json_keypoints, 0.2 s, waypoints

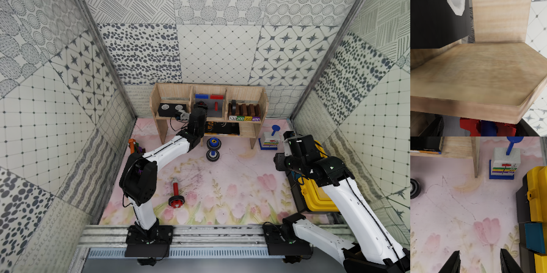R 238 -255 275, 61 0 -79, 1 -100 1, 42. L 515 85 303, 98 -6 -17, 17 -7 98, 73. Camera -122 72 881, 62 -1 -78, 0 -100 1
{"right": {"points": [165.3, -254.8, 370.0, 237.9, -223.5, 274.6, 238.5, -286.0, 275.0]}, "left": {"points": [396.7, 92.3, 323.9, 522.6, 81.9, 348.5, 506.8, 88.7, 257.4]}}

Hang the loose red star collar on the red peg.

{"right": {"points": [165.3, -254.9, 370.2, 238.0, -223.3, 274.7, 238.6, -286.5, 275.1]}, "left": {"points": [400.2, 92.1, 328.1, 525.6, 82.0, 356.6, 511.8, 88.0, 263.6]}}
